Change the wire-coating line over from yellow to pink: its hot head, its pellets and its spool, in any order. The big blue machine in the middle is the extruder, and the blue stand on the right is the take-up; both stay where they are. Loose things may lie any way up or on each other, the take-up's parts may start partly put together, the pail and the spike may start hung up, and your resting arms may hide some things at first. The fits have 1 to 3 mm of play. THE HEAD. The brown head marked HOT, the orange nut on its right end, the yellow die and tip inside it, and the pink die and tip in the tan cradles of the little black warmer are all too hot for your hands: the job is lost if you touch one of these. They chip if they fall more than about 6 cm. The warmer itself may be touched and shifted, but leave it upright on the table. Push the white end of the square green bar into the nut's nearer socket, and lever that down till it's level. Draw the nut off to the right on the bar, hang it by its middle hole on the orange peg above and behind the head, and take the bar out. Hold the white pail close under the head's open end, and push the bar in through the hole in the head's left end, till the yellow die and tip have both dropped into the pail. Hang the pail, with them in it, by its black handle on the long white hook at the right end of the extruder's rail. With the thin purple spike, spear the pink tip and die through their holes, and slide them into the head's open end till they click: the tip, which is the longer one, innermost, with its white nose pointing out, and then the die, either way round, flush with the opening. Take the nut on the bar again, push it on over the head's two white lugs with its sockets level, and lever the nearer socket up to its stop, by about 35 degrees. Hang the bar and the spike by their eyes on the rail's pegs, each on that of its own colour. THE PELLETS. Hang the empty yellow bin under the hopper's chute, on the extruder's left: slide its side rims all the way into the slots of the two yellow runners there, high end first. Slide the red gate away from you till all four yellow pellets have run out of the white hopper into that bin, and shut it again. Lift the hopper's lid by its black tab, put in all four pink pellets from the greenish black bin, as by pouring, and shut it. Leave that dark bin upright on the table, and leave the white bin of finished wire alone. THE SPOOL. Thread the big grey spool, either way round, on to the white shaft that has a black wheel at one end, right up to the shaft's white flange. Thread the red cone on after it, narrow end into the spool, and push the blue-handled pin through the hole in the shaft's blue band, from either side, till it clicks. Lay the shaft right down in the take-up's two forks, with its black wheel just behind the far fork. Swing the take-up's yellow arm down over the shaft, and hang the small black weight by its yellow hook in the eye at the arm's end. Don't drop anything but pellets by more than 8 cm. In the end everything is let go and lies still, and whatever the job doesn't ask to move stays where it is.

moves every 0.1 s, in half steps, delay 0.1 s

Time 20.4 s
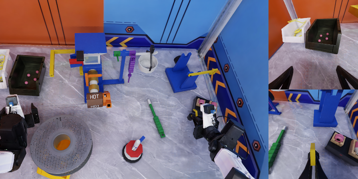C559 R594691332476550583596498529007 L412693337467538587595512530094

R482516494504492505494
R482520494500492506494
R483524493498492507494
R485524495498492507494
